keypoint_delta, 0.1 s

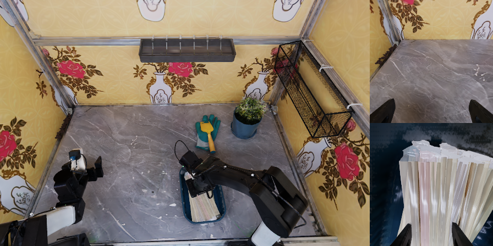R 58 853 345, -6 99 13, 92 1 39, 47. L -397 768 434, -9 27 96, 100 3 9, 92. Camera 882, 0 77 64, 100 0 0

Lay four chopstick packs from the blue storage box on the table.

R499502500506499502496499498 L500500500
